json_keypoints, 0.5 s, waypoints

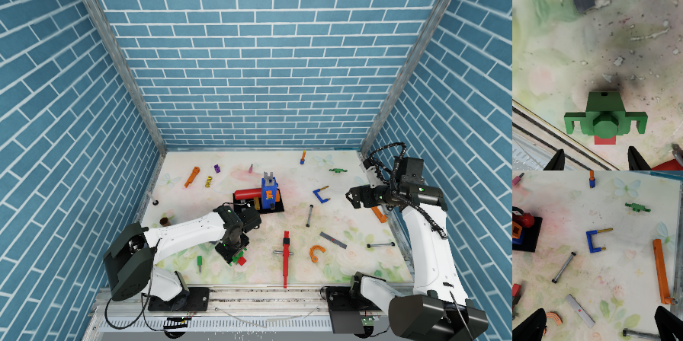R 277 -323 258, 59 14 -80, 23 -97 0, 94. L 136 120 86, -2 2 -100, 73 -68 -3, 52. Camera -123 35 861, 64 0 -77, 0 -100 -1
{"right": {"points": [206.5, -340.2, 353.1, 264.2, -267.6, 258.0, 290.2, -378.6, 257.4]}, "left": {"points": [138.0, 117.6, 206.3, 162.0, 96.0, 85.3, 109.3, 144.8, 87.4]}}

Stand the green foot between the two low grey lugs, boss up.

{"right": {"points": [206.3, -340.0, 353.0, 263.9, -267.3, 257.9, 290.0, -378.3, 257.2]}, "left": {"points": [140.7, 116.5, 178.9, 167.0, 91.9, 59.1, 114.4, 139.7, 58.8]}}
